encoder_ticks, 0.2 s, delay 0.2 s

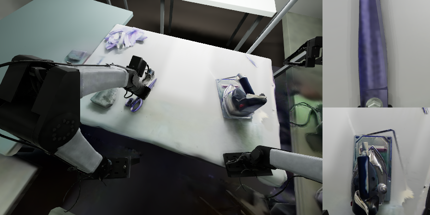R joints -14 77 98 -83 -5 -11, 276 -362 318, 47 -2 -88, -2 -100 1, 95. L joints -23 109 63 -27 4 13, 356 149 14, 25 -17 -95, -60 -80 -1, 23. Camera 38 78 562, 39 -3 -92, -4 -100 2
1894,2920,3160,1101,1990,1919,95,1790,3290,2764,1743,2089,2198,23

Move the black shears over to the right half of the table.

1894,2920,3160,1101,1990,1919,95,1613,3158,2785,1583,2096,2196,0
